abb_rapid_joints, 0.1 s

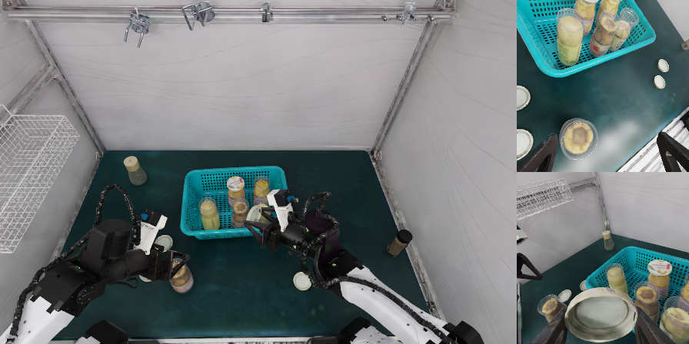R joints 32 58 31 18 -23 12, 264 -55 259, 56 81 -16, 77 -58 -26, 58. L joints -27 41 44 -46 14 -14, 191 154 212, 51 -55 -67, -44 -83 35, 88. Camera -127 -50 895, 65 -2 -76, -1 -100 1
T_ROB_R: MoveAbsJ [31.8,58.4,31.1,17.9,-23.2,11.5], vmax, fine, tool0;
T_ROB_R: g_MoveTo 57.9;
T_ROB_L: MoveAbsJ [-27.5,41.3,43.6,-45.9,14.4,-13.9], vmax, fine, tool0;
T_ROB_L: g_MoveTo 87.9;

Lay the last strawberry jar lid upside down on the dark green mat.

T_ROB_R: MoveAbsJ [25.2,56.8,34.7,-0.7,-27.9,7.9], vmax, fine, tool0;
T_ROB_R: g_MoveTo 42.7;
T_ROB_L: MoveAbsJ [-32.8,40.0,40.3,-48.7,2.8,-8.8], vmax, fine, tool0;
T_ROB_L: g_MoveTo 87.6;
